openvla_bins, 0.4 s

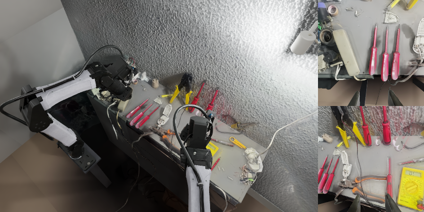R 140 95 847, 14 -24 96, 86 51 -1, 29. L -150 -50 983, 24 25 94, 80 50 -34, 33. Camera 986, 0 -54 -84

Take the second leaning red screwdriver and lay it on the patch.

128 128 128 128 128 128 84 129 129 129 127 129 129 89
